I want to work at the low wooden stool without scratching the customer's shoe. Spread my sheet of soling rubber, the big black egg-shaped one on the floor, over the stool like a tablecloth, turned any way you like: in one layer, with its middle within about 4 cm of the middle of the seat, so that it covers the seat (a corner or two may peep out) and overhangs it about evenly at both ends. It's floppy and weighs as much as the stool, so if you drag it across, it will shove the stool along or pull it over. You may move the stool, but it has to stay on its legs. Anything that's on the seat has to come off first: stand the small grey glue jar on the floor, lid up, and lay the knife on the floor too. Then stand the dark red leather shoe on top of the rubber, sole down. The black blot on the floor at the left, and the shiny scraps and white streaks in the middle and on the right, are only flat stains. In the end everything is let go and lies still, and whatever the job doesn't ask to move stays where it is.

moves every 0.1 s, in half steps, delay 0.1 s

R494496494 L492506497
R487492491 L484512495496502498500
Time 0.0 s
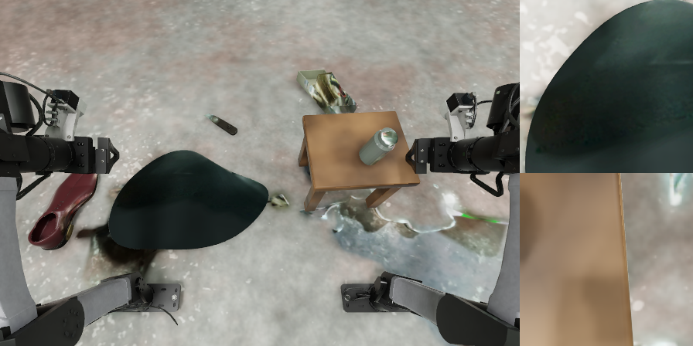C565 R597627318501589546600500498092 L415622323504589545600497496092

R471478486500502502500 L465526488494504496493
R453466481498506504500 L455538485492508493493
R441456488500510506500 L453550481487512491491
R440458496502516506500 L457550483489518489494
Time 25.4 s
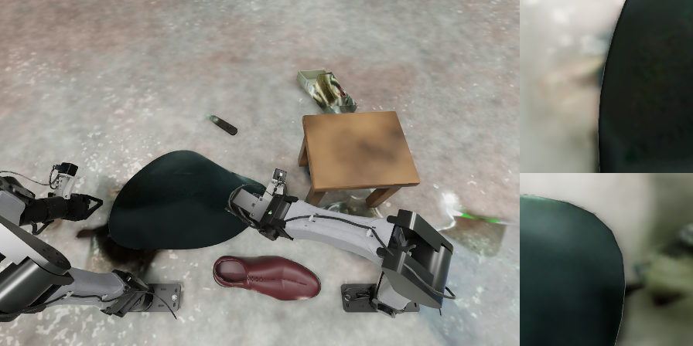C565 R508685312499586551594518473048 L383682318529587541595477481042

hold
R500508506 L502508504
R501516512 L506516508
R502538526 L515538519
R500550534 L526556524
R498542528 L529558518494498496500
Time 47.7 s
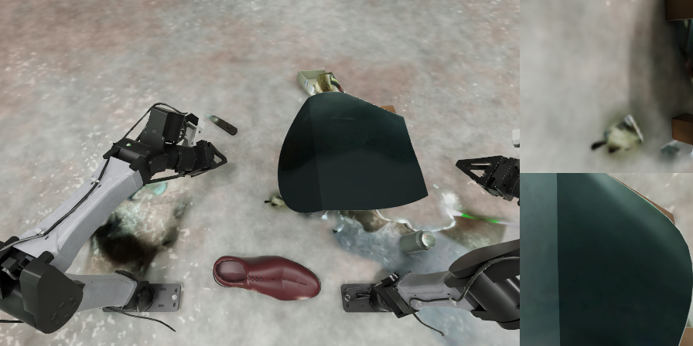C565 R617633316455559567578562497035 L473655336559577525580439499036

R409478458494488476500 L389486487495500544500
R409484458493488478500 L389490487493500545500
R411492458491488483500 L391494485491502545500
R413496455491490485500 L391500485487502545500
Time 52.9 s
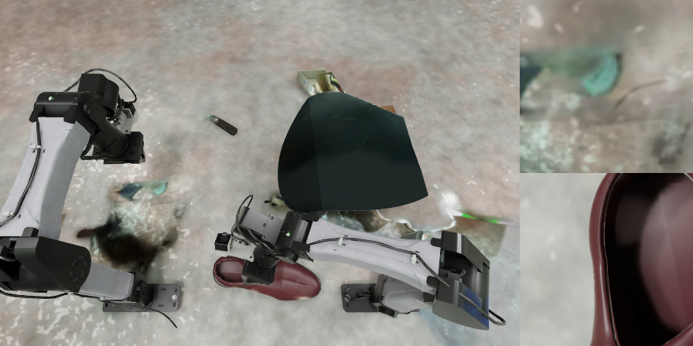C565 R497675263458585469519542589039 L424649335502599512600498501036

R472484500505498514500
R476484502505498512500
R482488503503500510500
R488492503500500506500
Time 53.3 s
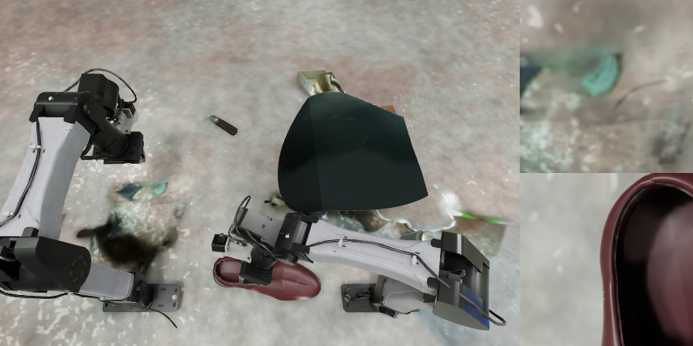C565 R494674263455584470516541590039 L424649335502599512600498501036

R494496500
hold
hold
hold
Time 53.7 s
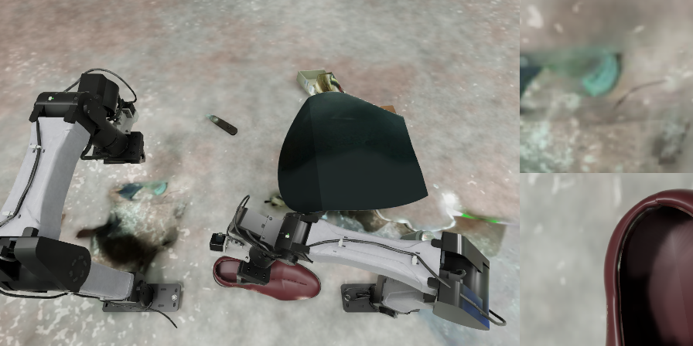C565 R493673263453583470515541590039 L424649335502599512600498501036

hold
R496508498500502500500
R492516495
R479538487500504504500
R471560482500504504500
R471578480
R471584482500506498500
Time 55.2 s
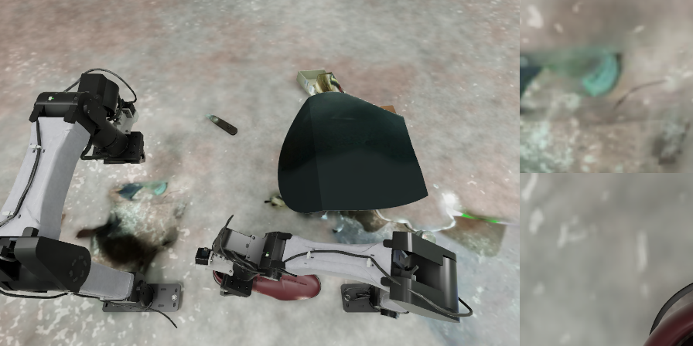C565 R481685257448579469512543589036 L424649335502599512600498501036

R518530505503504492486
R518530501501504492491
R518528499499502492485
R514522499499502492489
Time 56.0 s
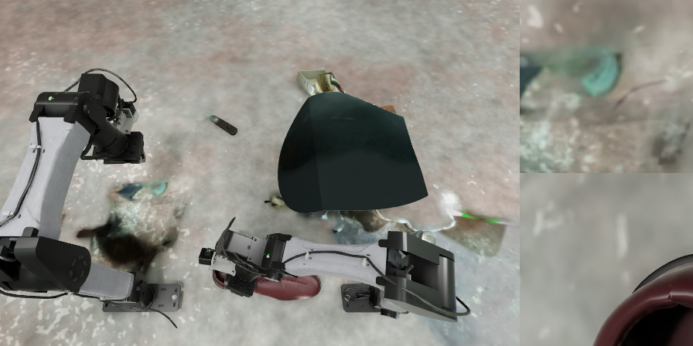C565 R483689258449581471515542590009 L424649335502599512600498501036

R504492500500500498492
R504482502500500498493
R504456500
R504430500
R500420502
R494412502
R484414505503500512493
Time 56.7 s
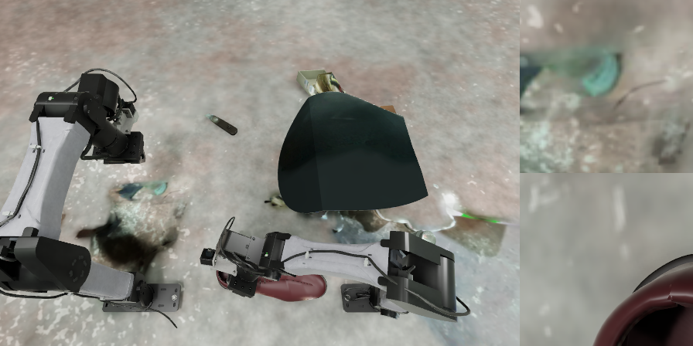C565 R486688257456584470519542589008 L424649335502599512600498501036

R482420505505500516493
R482424505505500516493
R480424505505500518493
R478424503503500518493
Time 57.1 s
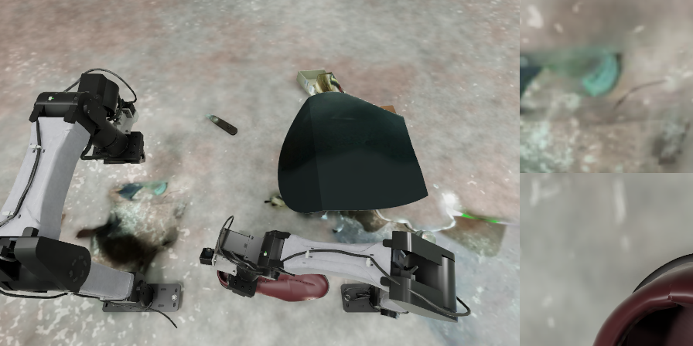C565 R487687257458585470520541589008 L424649335502599512600498501036

R476422504503500520493
R478430503503500520493
R484450503503500514493
R494480500
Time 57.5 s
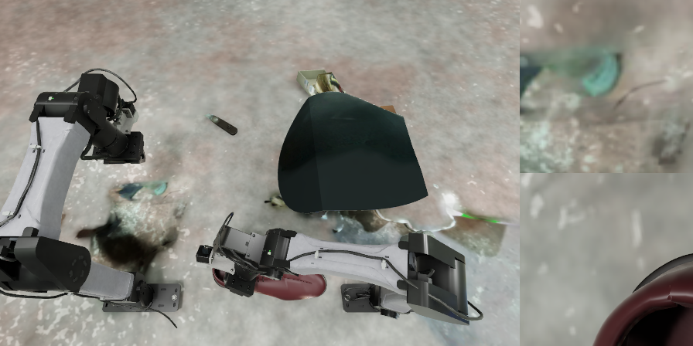C565 R484678258450582472516541590008 L424649335502599512600498501036

hold
R502508498
R500508498
R500506498
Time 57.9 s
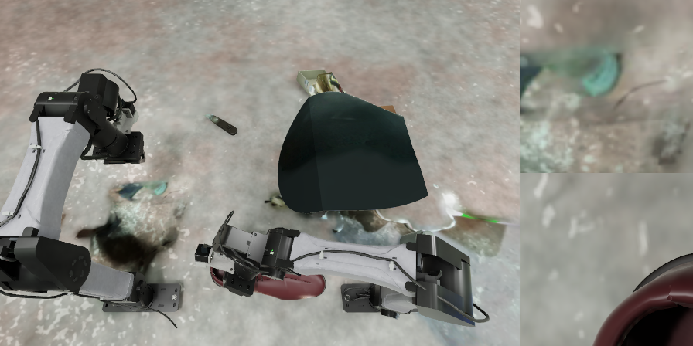C565 R484677258450582472516541590008 L424649335502599512600498501036

R500506498
R500506500
R500506500
R500506500
R500506500
R500506500
R502496506500504500493
R505486512500508500493
R510464525500516500493
R516442537500526500493
R519418549502534500493
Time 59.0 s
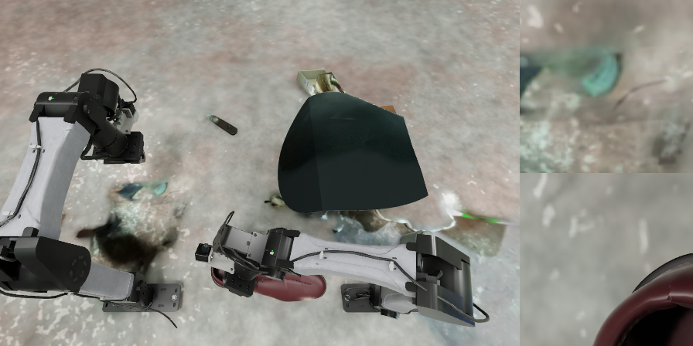C565 R485677258451583472520542588008 L424649335502599512600498501036

R520398561504540504493
R518392563504540504493
R524400563504542502493
R528410560504542498493
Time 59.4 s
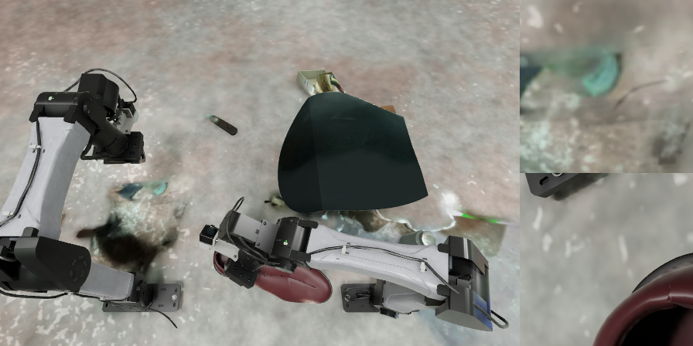C565 R486663266445581481534543584008 L424649335502599512600498501036

R532412558504542498493
R534410560504544498493
R536408562504544500493
R540408564504546502493
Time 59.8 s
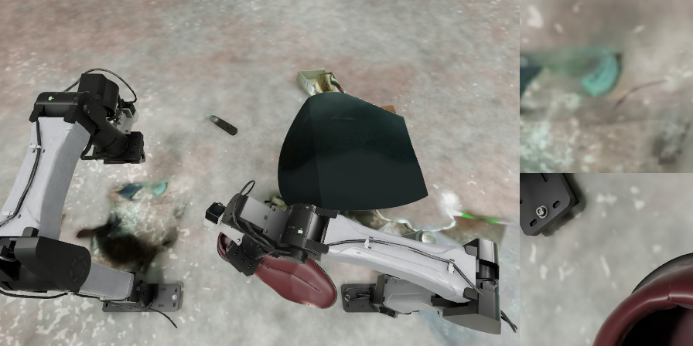C565 R488652273443582491549542576008 L424649335502599512600498501036

R542410563504546502493
R546412563504546502493
R548414565506546500493
R552418567506548500493
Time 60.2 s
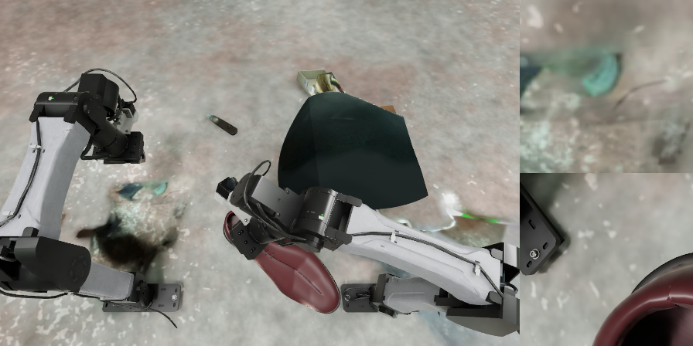C565 R491642280442582501562543566008 L424649335502599512600498501036

R556420569506548500493
R561428570504550500493
R565432570504550500493
R567440572504550498493
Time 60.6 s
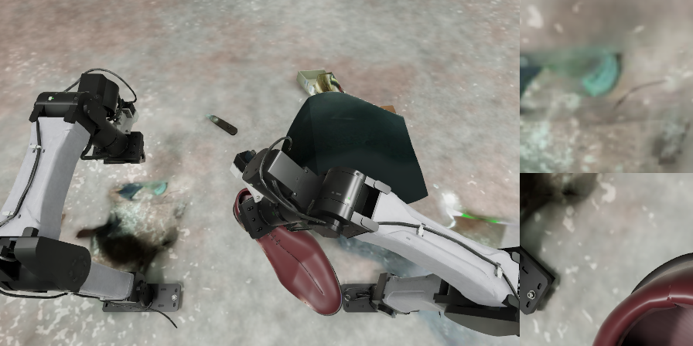C565 R497630290444581515575543550008 L424649335502599512600498501036

R569446572504550498493
R571454574504548496493
R571462576504548496493
R573472576504548494493
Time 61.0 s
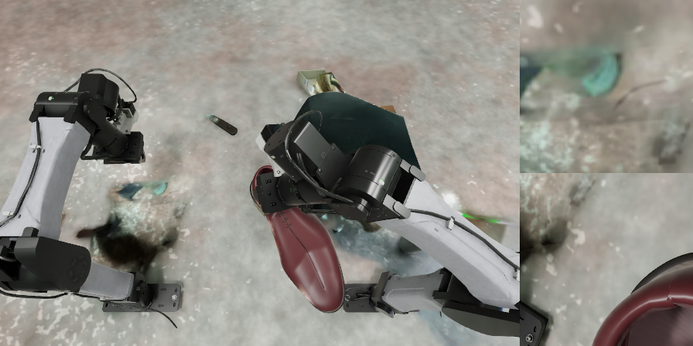C565 R506622299447581527584544532008 L424649335502599512600498501036

R573478576503548492493
R575486575501548492493
R575490575501546492493
R577496575501546492493
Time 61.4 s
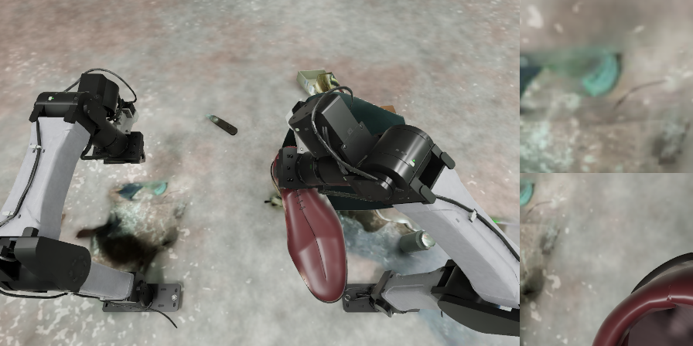C565 R516618309455581537589543513008 L424649335502599512600498501036

R577498573501544492493
R579500571504544494493
R581500569504544494493
R583502569504544494493
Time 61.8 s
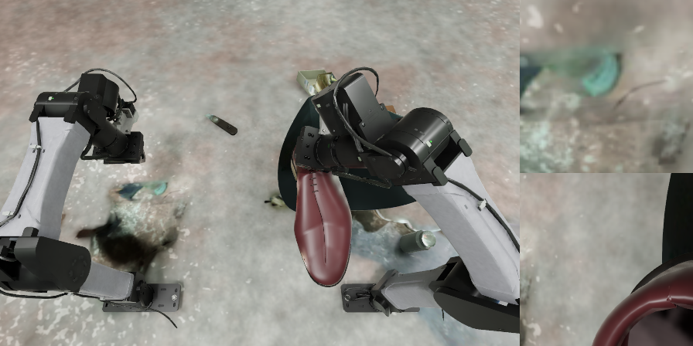C565 R527618318464582544590542494008 L424649335502599512600498501036

R582502567504544494493
R582502567504542494493
R582504567504542494493
R583502569504542494493
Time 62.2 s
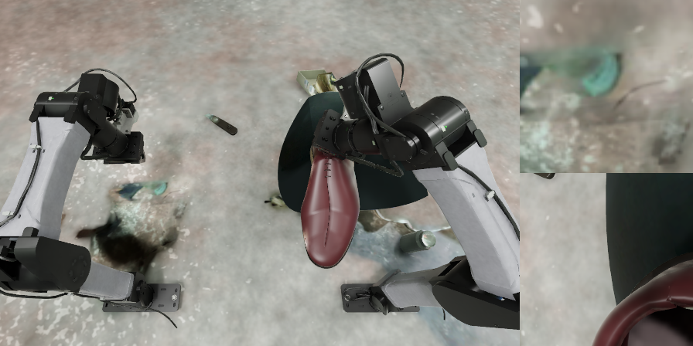C565 R538618327474583550588542476008 L424649335502599512600498501036

R583500569504544494493
R583496569504544494493
R584496567504544494493
R586498567504546494493
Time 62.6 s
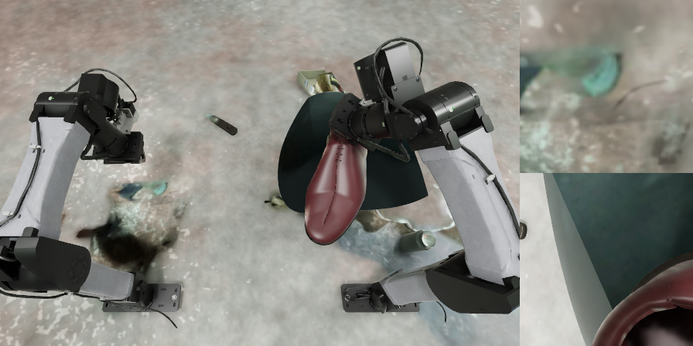C565 R549619336484583554581542460008 L424649335502599512600498501036

R586500567504546494493
R586500565504546494493
R588500565504546494493
R590500562503546492493
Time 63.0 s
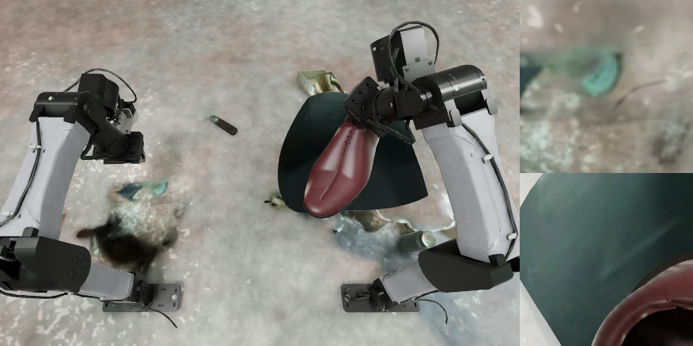C565 R558619344494583556573542446008 L424649335502599512600498501036

R592502562503546492493
R592510558503546492493
R592516556501546492493
R579532545501540492493
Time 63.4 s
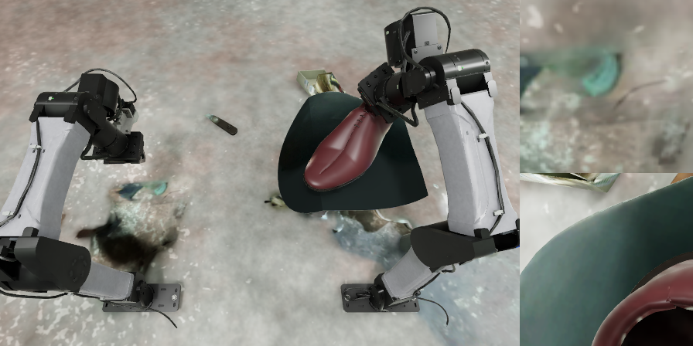C565 R570621354507583556559541431008 L424649335502599512600498501036

R567544538501534492493
R548546525501524492493
R533538520503516492493
R527514516510512493493
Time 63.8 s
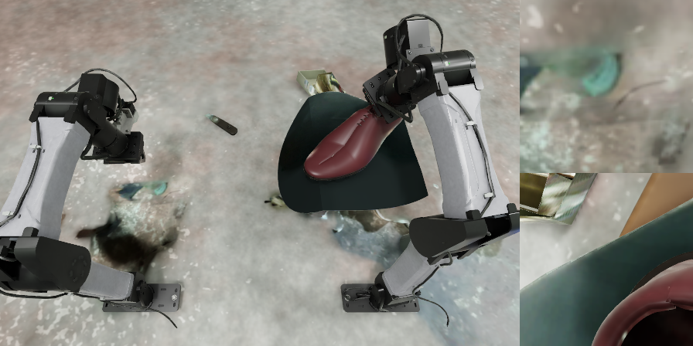C565 R575629357513585550552537423008 L424649335502599512600498501036

R525504514512510493493
R525504514509510491493
R525504514507510492493
R525506516507510492493
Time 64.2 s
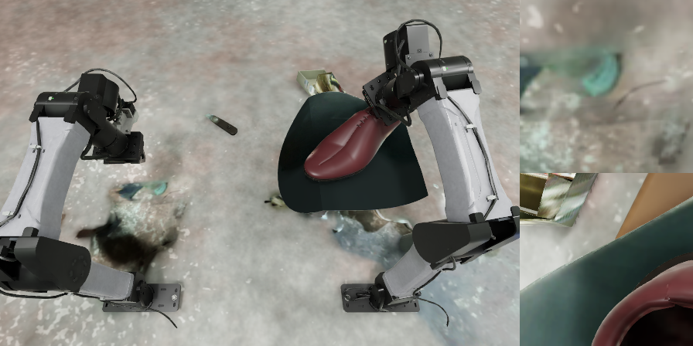C565 R575630357513585552551539424008 L424649335502599512600498501036

R525506516507510492493
R525506516507510492493
R525506516505510492493
R523506517505508492532
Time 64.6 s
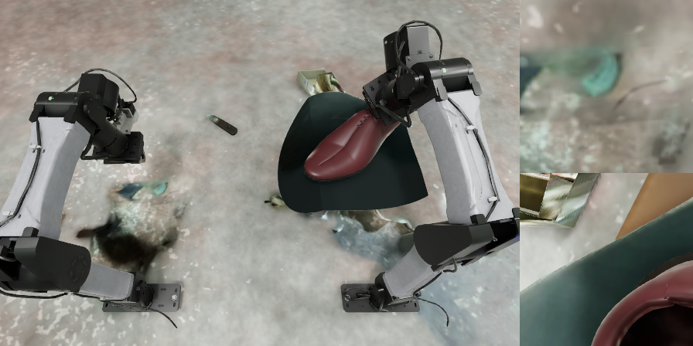C565 R576630357513584553551540424008 L424649335502599512600498501036

R523502515505508492532
R519500511503506492523
R506506496
R497510488492498499500
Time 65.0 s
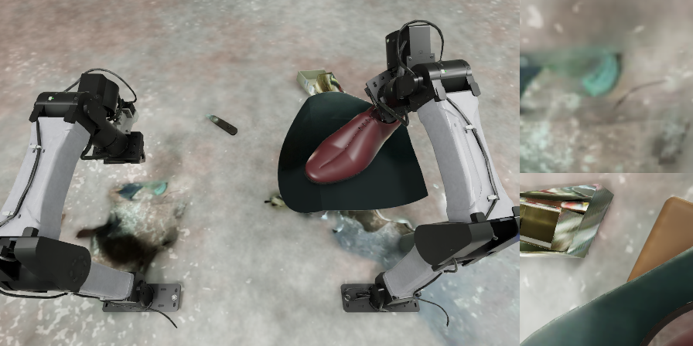C565 R579629361518580557548543424038 L424649335502599512600498501036

R497512488492498499500
R497512488492498499500
R495502482492498499500
R493494478492498499500
R488470467494498500500
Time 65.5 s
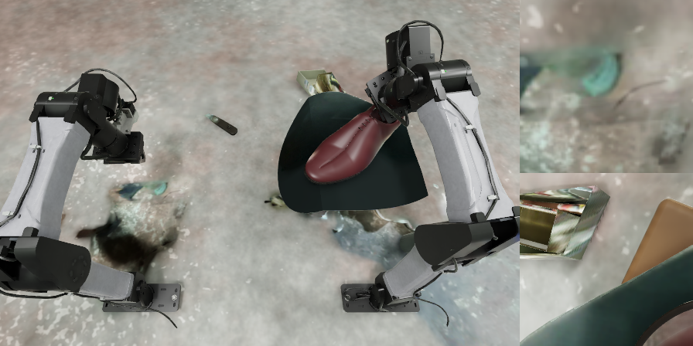C565 R579630359519581555549541423038 L424649335502599512600498501036

R483444459
R477430451500496502500
R477434445500498502500
R478442441500498502500
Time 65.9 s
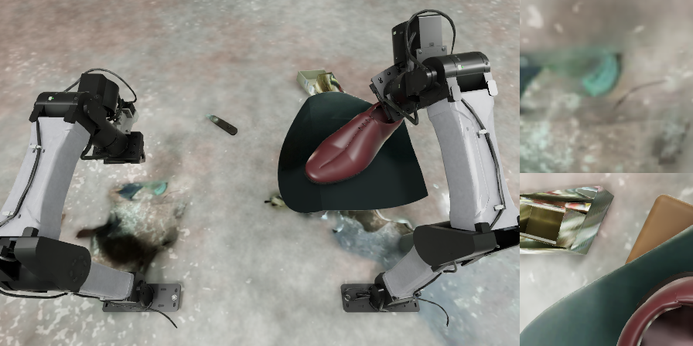C565 R577619355519579558549543425038 L424649335502599512600498501036

R480442439502498502500
R485450447
R487456455502500502500
R492472466
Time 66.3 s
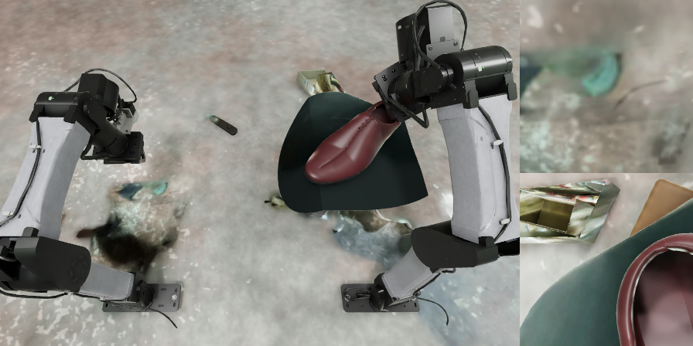C565 R575611349518578560550545426038 L424649335502599512600498501036

R494488476
R495498484
R495496488
R493494490
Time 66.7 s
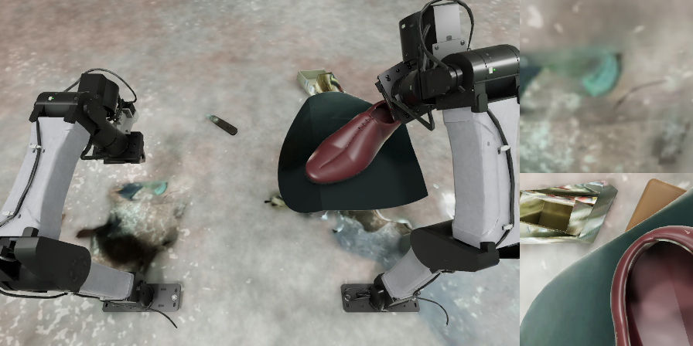C565 R575610347519578559549545425038 L424649335502599512600498501036

R493494490
R494494492
R494496494
R496496496
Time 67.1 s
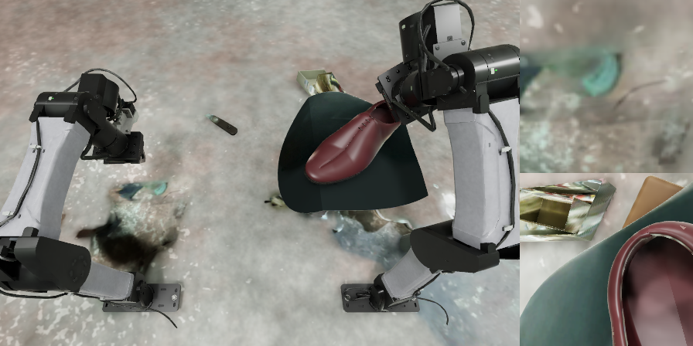C565 R575610346519579559549544425038 L424649335502599512600498501036

R496498498
hold
hold
hold
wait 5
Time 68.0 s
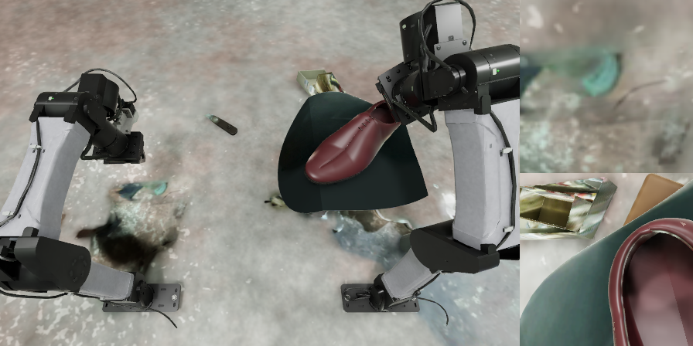C565 R574609346518578559549545425038 L424649335502599512600498501036

hold
hold
hold
hold
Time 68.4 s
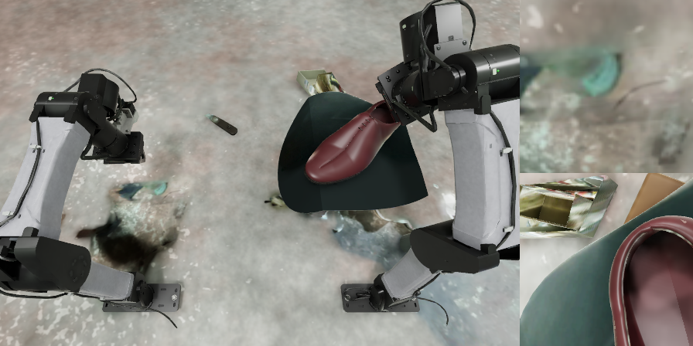C565 R574609346518579559549545425038 L424649335502599512600498501036

hold
hold
hold
hold
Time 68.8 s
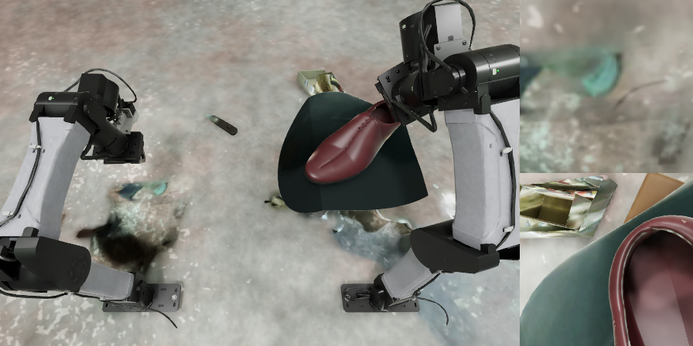C565 R574609346518579559549545425038 L424649335502599512600498501036

done
